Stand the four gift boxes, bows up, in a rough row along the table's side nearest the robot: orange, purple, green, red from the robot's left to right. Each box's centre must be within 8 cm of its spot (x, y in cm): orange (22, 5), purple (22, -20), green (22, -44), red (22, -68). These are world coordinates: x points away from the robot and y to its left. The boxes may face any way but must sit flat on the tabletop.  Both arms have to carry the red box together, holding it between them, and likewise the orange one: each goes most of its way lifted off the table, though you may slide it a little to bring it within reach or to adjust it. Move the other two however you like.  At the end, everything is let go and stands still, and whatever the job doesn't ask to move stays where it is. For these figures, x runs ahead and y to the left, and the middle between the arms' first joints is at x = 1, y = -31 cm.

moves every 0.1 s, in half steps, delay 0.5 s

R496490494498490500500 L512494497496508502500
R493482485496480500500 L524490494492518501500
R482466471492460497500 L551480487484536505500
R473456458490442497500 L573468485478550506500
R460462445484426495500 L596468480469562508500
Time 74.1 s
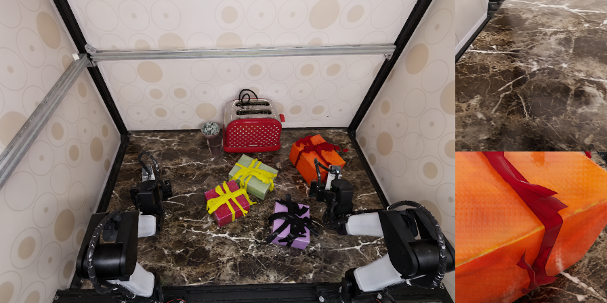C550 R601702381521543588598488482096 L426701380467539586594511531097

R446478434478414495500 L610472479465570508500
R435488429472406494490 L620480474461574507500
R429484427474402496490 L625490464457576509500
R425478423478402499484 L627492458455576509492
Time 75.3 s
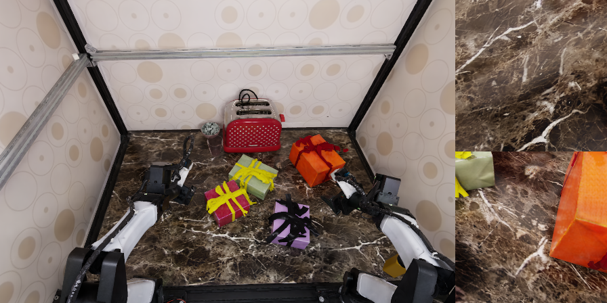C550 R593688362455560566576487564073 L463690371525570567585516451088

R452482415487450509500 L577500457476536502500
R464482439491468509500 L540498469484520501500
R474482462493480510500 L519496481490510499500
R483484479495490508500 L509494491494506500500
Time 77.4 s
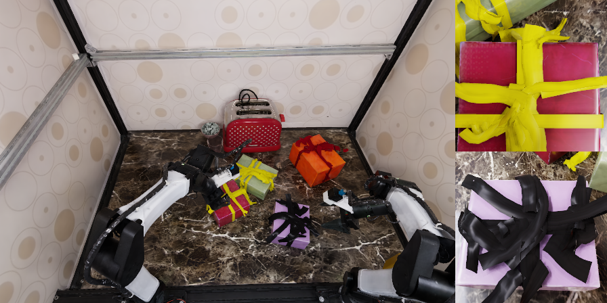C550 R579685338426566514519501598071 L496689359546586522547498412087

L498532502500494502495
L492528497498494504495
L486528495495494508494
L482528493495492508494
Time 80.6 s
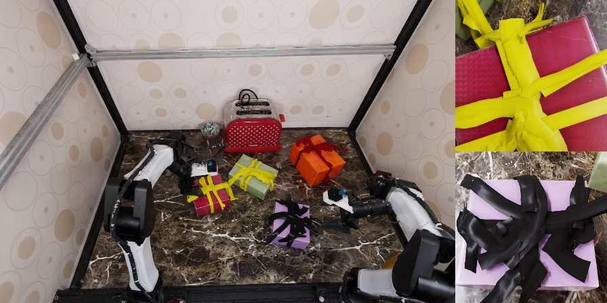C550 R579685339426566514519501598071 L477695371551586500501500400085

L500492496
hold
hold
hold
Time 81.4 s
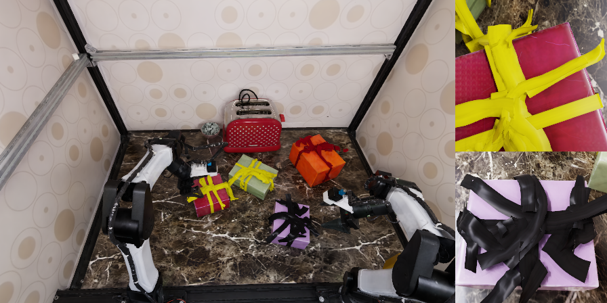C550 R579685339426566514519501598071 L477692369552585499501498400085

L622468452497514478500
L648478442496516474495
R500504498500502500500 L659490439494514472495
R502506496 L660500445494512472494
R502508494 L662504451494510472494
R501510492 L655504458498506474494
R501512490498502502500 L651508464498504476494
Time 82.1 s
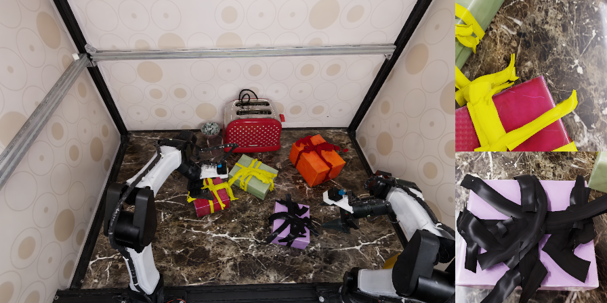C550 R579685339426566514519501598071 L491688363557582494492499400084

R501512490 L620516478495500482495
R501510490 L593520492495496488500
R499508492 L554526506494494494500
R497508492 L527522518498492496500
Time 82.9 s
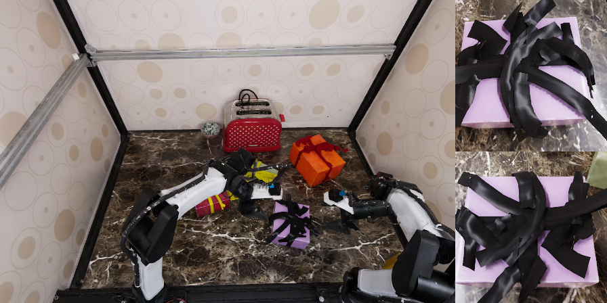C550 R580686338426566515521501598071 L535686343571567481475499403071

L505522508
L502518506
L500510502
L498506502
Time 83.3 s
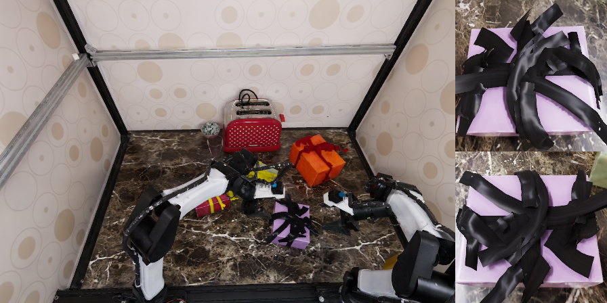C550 R580687338426566515521501598071 L537686344573566482477499403071

L498504500
L498504500
L498504500
hold
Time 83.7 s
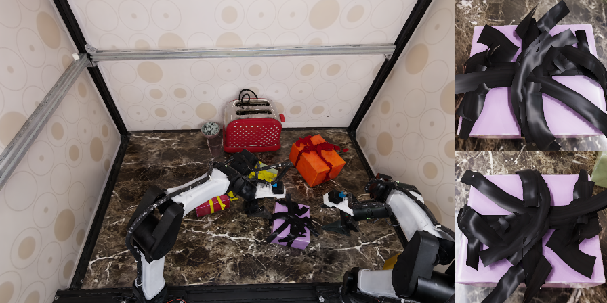C550 R580687337426566515521501598071 L538688345573566482477499403071

hold
R500524500 L498526502
R500548500 L498550502
R498578502 L498582502
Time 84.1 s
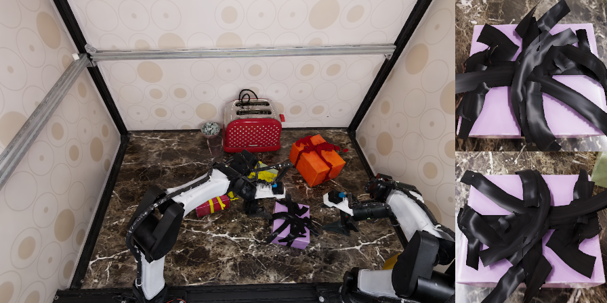C550 R580687337426566515521501598071 L538689345573566482478499403071

R499596508 L502596506
R495596516 L509590509
R493590522508502497500 L519576511506500494500
R486564527510502497500 L531548512509500493500
R480546529508502497500 L537528511509500493500
R476522528508502501500 L542504505509500491500
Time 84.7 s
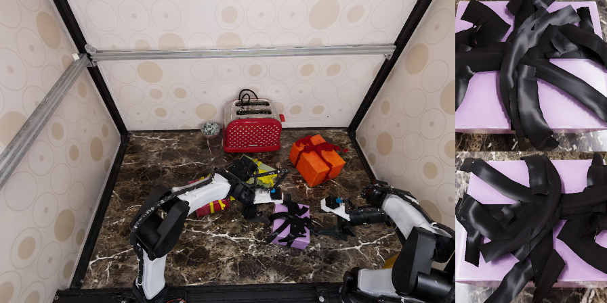C550 R579695335426566513521503598071 L537698344571567480478495403071

R472508524506502504500 L546488499509502491500
R477494518501502508500 L538476499507502488500
R481486515501502508500 L532470502507504488500
R485466511501502510500 L530452502507504488500
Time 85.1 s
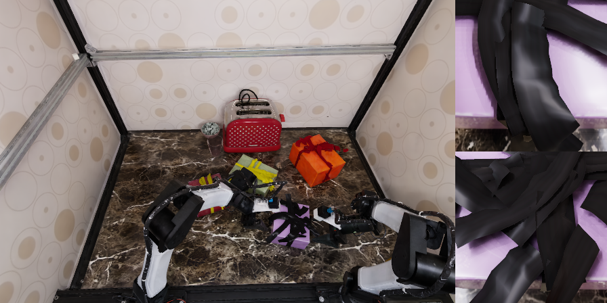C550 R577709335426566513520503598071 L538712344571567480478494403071

R485448509501502510500 L528434502507506488500
R487434509501500508500 L526420504507504488500
R489428509501500508500 L524408504507504488500
R490442505499500508500 L520410501507504488500
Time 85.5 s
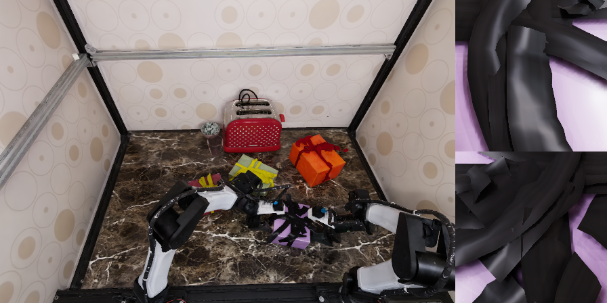C550 R574711338427566515520500598071 L542713344572566481478497403071

R488458501497500508500 L520414501509504489500
R488472501497500508500 L518426499509504489500
R488478503497500508500 L520434501509504489500
R490480505500500506500 L520438503509504487500
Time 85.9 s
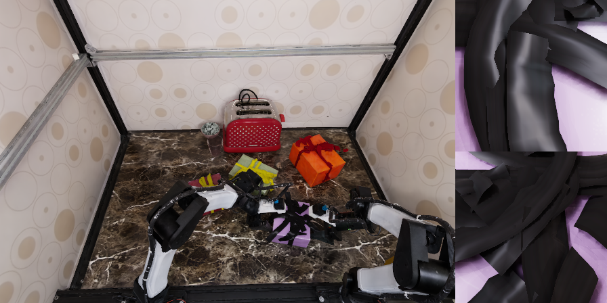C550 R574706338427566516521499598071 L542712344572567481478495402071

R489480507500500506500 L522436503511504487500
R489480507502500506500 L522436505511504487500
R489480509502500506500 L522442505511504487500
R489484507502500506500 L522454503509504487500
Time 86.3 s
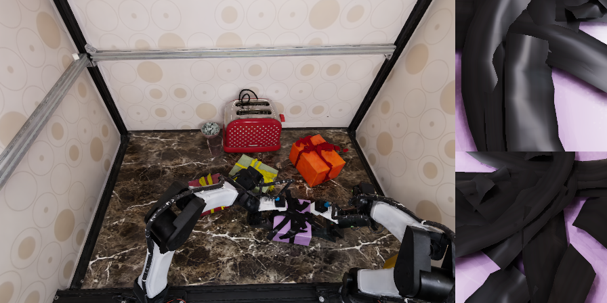C550 R574702338427566516521499598071 L542709344571567480478494403071

R490488503500498506500 L518472499507504488500
R490492499500498506500 L518484497503506490500
R490492499500498506500 L518486497503506490500
R490494499500500506500 L518486497503506490500
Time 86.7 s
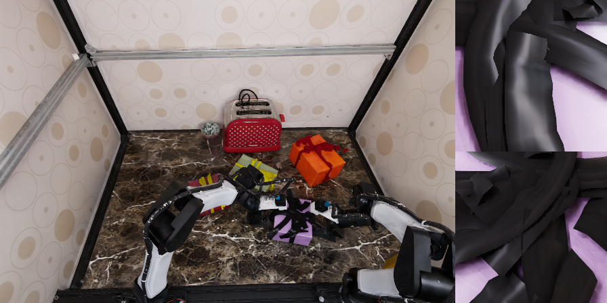C550 R574701338427566516521500598071 L542705344571567481479495402071

R490494499500500506500 L518488497503506490500
R490494499500500506500 L518488497503506490500
R492494499500498506500 L518488497503506490500
R492494499500498506500 L518488497503506490500
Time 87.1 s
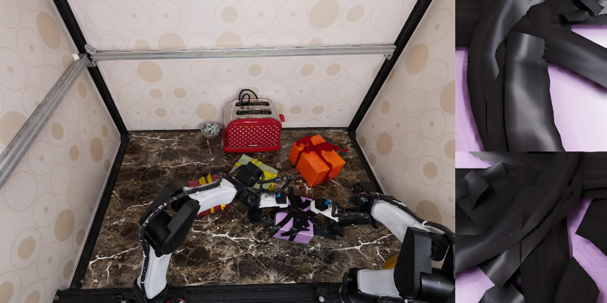C550 R574700339427566516521499598071 L542703345572567483479498402071

R490494499500498506500 L518488497503506490500
R490494499500498506500 L518488497503506490500
R492494499500498506500 L518488497503506490500
R492494499500498506500 L518488497503506490500
R472494496501496508500 L503486490503504490500
R452492493501494508500 L487484483503502488500
R417490484501488508500 L454484471503498486500
R393492479503486510500 L430484463505496486500
R365492477503484510500 L405486459505494484500
R351492482505484510500 L388486466507490482500
R336490489505484510500 L376486472509490483500
R330488494507486513500 L371484477511490481500
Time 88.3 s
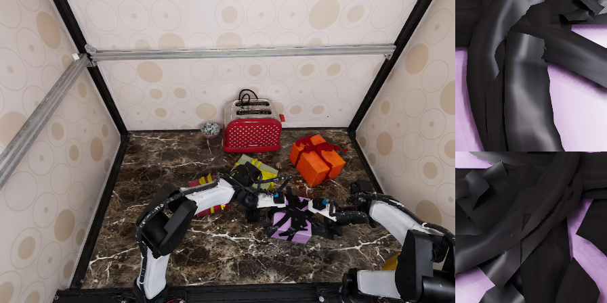C550 R571700338427566515519500598071 L539702344572568484481497402071

R326488500505488512500 L367486481511490483500
R319482508507488515500 L361492479511490485500
R316466524515490519500 L362502473505490488500
R315452536522490526500 L360516460496492494500
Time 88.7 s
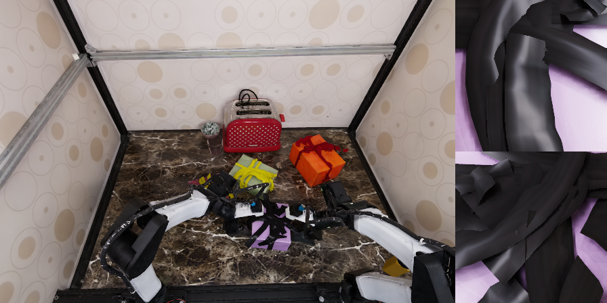C550 R550699332426567505508500600071 L518702335572568488489494401071

R343456541524492528500 L389534452490496497500
R367464543526494528500 L418546444484502497500
R405484544526498528500 L460560441482508495500
R429498541526500526500 L484572445479508491500
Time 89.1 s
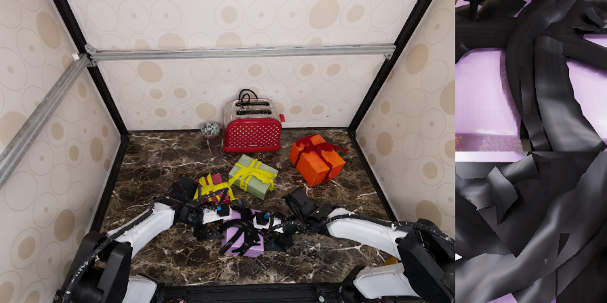C550 R527704326429570492498508600071 L495698333577564501500502400071

R449506541524502524500 L500574448478506493500
R461510539525502520500 L501566458480502493500
R473510540523504516500 L498554464480500497500
R481514539521506511500 L496552464478498499500
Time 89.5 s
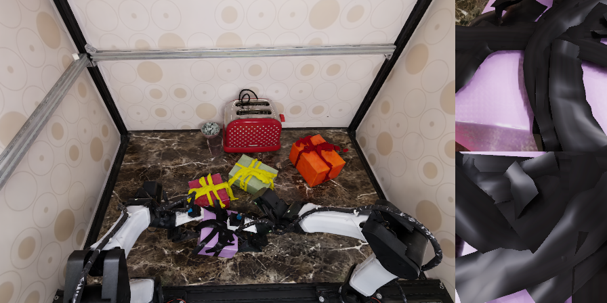C550 R509706325429570487492510599071 L475699334575565512508508401071

R496508536521506509500 L487540461476498498500
R510502537519506509500 L477530458476498498500
R512498535518506507500 L477524456476498496500
R516494535518506505500 L481518455476500496500
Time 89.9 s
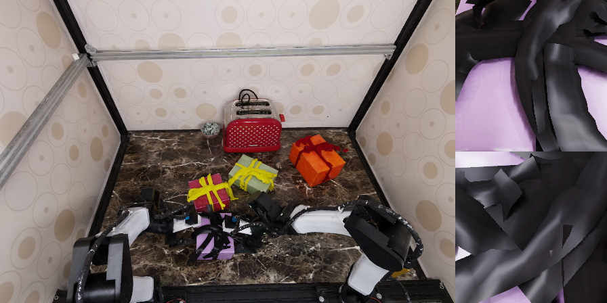C550 R506711326429569487492510599071 L473707332575565510505508400071

R512492535518506505500 L489516455474500496500
R510494533518506505500 L495516456472500496500
R508498531516506503500 L497518454472500496500
R508502531516506503500 L499520456472498496500
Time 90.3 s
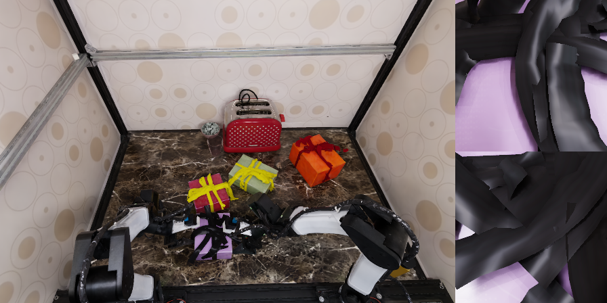C550 R506712326428568488491509599071 L471709333574566511506510401071

R508500533516506503500 L499520456472498496500
R508500533516506501500 L497520456472496496500
R504500528514506501500 L499518460474498496500
R501498522512506501500 L500514464480498497500
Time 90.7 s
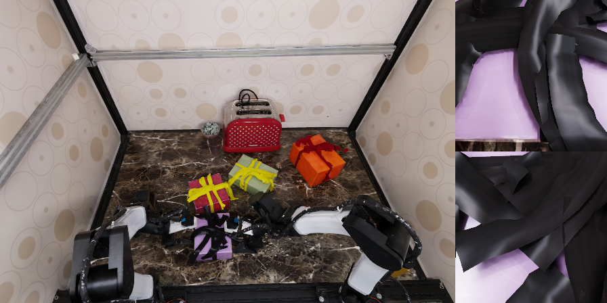C550 R506711326427567488491508599071 L470709332574566511505511401071

R501498514510504501500 L504510472486500499500
R501500508506504498500 L501506482492500499500
R502500506 L500502494
hold
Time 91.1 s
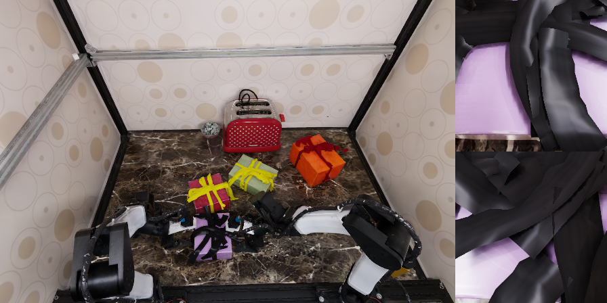C550 R507711328426567490491506599071 L469710331575566508505506400071

hold
hold
hold
R505488510500498498500 L489486509
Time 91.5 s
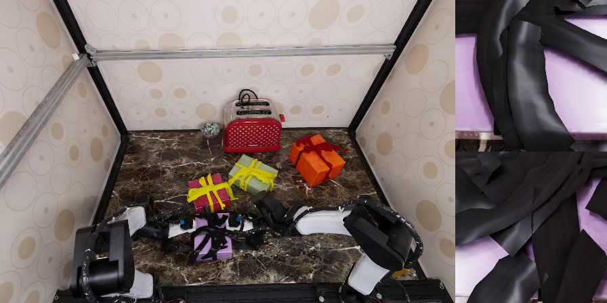C550 R507711330426567495493500600071 L469711327576565504506499400071

R513474521502496496500 L481470517504496500500
R516448555513492491500 L467442544510492499500
R517424581521486485500 L461420568518488499500
R509416607530480478500 L466410592524484498500
R508428617532478468500 L475408603526482494500
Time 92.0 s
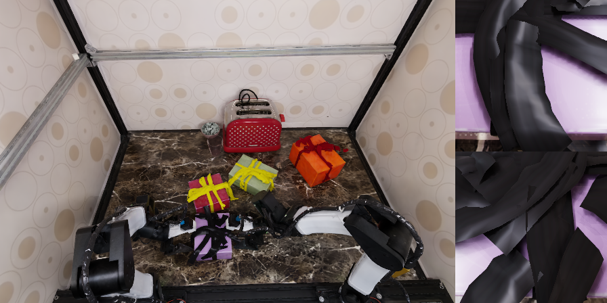C550 R507711330426567495494500600071 L469711327576565503506499400071

R504462617529476460500 L489420609527480492500
R502498612523476453500 L494430618527476490500
R503522598517478453500 L500448616525476490500
R500524588513482459500 L504458615525480492500
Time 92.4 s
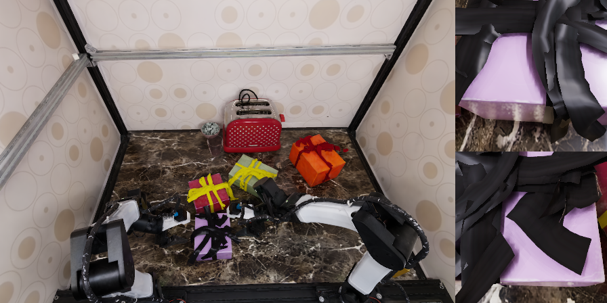C550 R508698345428569502492488599071 L463702336575565513512505401071

R504526562508486466500 L505468597520484493500
R505528540502490474500 L503470580518488493500
R511534513495492480500 L502472558516492495500
R512534501493496485500 L501474542514496497500
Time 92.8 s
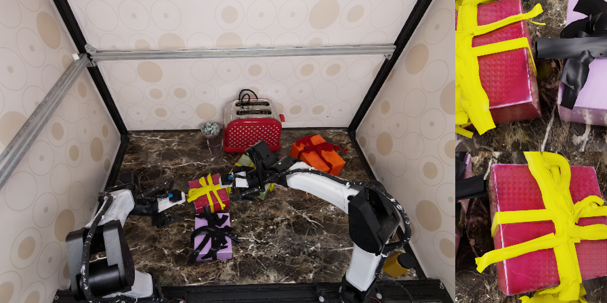C550 R504687366435575511482470594071 L461694349574562526521515403071

R511534493491498489500 L502476532512498497500
R506530494493498491500 L502476528510500497500
R504528496492498493500 L502478526510500497500
R504528496492500493500 L502478524510500499500
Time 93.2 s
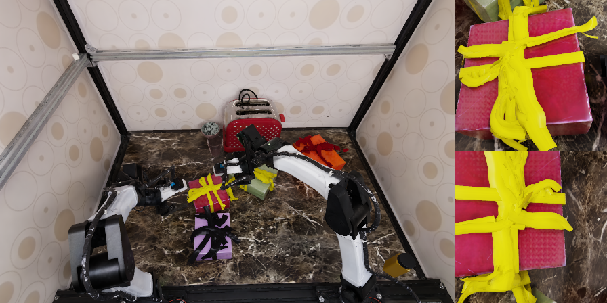C550 R502685379444581515472464589071 L461693360573559535529519406071

R502524498494500496500 L503482518510500499500
R500514500 L503488512506500498500
L502492506
L500496504
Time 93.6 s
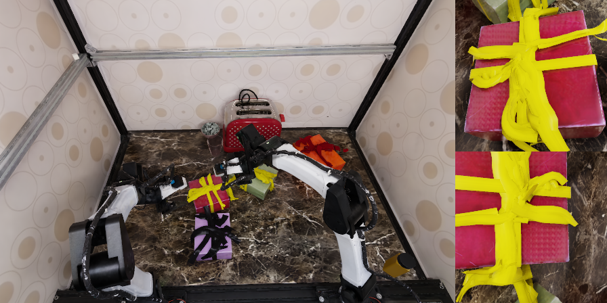C550 R503687378446583514470466589071 L461692361573558536530520407071

hold
hold
hold
hold
